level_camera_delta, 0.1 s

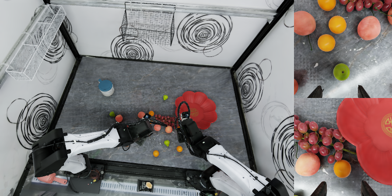R 211 824 253, -7 83 56, 99 -2 16, 44. L -18 822 233, 24 90 35, 82 1 -57, 47. Camera 896, 2 88 48, 100 -2 0

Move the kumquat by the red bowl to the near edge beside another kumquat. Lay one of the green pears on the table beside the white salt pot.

R496501502500499501499 L500503500498501500501
